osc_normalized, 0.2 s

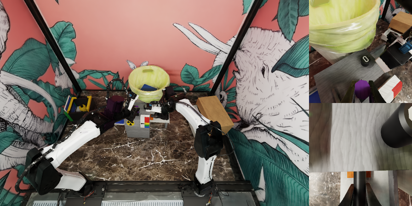R 381 -71 165, 14 52 -84, 99 -5 14, 18. L 360 46 266, 67 -54 -51, -62 -79 0, 21. Camera -122 -35 904, 63 -3 -77, -1 -100 3

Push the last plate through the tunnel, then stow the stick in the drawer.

[-0.017, -0.106, 0.000, 0.003, -0.001, 0.032, 1.00, 0.000, 0.002, 0.000, 0.000, 0.000, 0.000, 1.00]
